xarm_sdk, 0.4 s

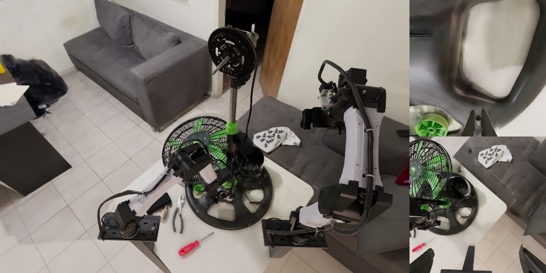R 275 -351 631, 47 2 -88, 2 -100 -1, 92. L 232 -2 71, -3 -8 -100, -100 4 2, 5. Camera -247 -6 1200, 63 5 -78, 4 -100 -3
right.set_servo_cartesian([274.8, -351.4, 631.5, -179.2, -28.2, 0.6])
right.set_gripper_position(850)
left.set_servo_cartesian([232.0, -1.6, 71.1, 178.7, -4.4, -92.2])
left.set_gripper_position(48)

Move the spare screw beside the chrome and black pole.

right.set_servo_cartesian([274.9, -351.3, 631.7, -179.2, -28.2, 0.6])
left.set_servo_cartesian([223.5, -46.2, 52.3, 179.9, -6.5, -103.4])
left.set_gripper_position(16)
